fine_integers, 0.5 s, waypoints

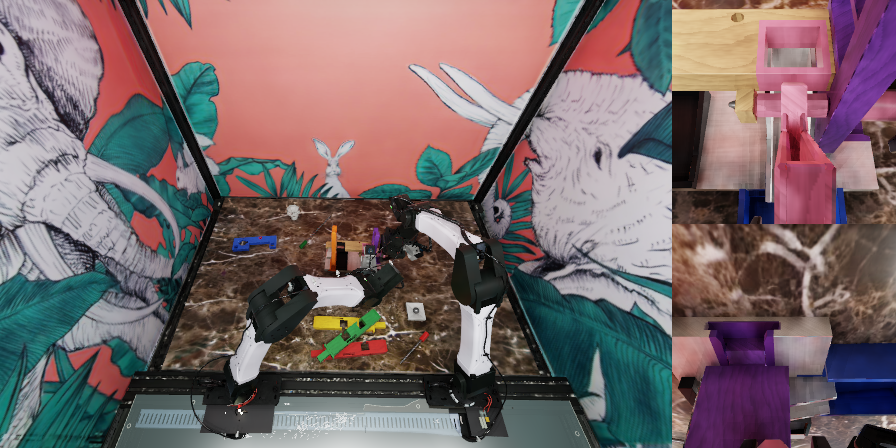R 396 -109 84, 2 38 -92, -100 5 0, 26. L 338 -53 64, 77 -3 -64, -4 -100 0, 24. Camera -129 56 874, 64 -1 -77, 1 -100 1
39553,-10903,8404,-19557,20468,3941,2558,33786,-5311,6428,28278,-607,13272,2430

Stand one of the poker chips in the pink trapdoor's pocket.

39440,-12775,13044,-19447,20354,4036,2508,30025,-4887,9173,28260,-525,13112,2500
